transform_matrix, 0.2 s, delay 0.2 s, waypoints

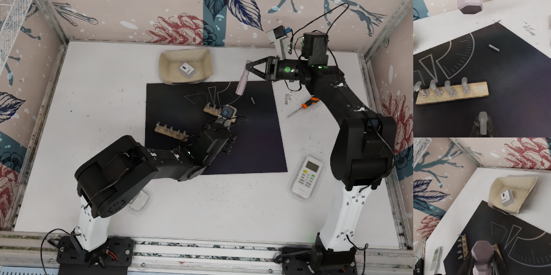R 519 -101 182, 28 91 -32, 59 -42 -69, 19. L 381 -40 55, 78 -38 -50, -46 -89 -3, 5. Camera -41 17 891, 42 0 -91, 5 -100 2
right matrix: 0.760 0.587 0.279 0.519 -0.006 -0.423 0.906 -0.101 0.650 -0.690 -0.319 0.182; gripper: 0.019
left matrix: 0.432 -0.455 0.779 0.381 -0.246 -0.890 -0.384 -0.040 0.868 -0.025 -0.496 0.055; gripper: 0.005

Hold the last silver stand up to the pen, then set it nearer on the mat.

right matrix: 0.980 -0.077 0.182 0.477 -0.179 -0.733 0.656 -0.119 0.083 -0.676 -0.732 0.104; gripper: 0.007
left matrix: 0.380 -0.451 0.808 0.358 -0.196 -0.893 -0.406 -0.045 0.904 -0.004 -0.428 0.040; gripper: 0.002
